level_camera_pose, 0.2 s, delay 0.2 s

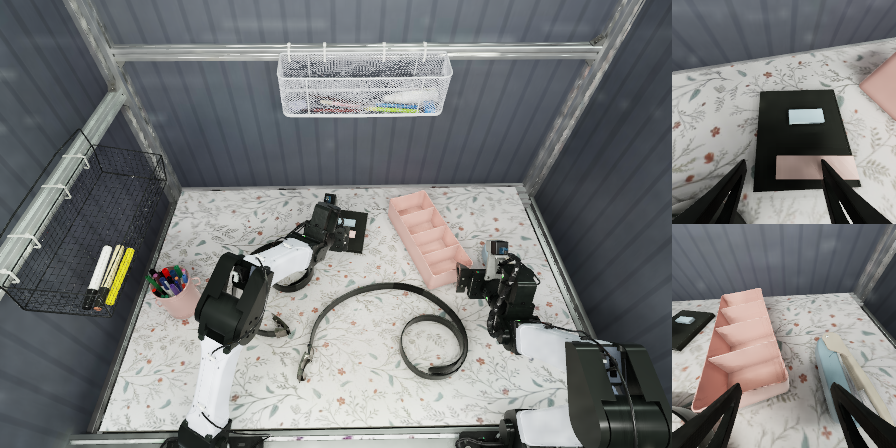R 344 801 500, -4 42 91, 100 4 3, 94. L -27 839 644, 16 66 73, 98 0 -20, 75. Camera 898, -1 78 62, 100 1 0
R586700375496542591600504503094 L493710411516566573598500480075

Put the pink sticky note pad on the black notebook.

L495717414513565575599501483064
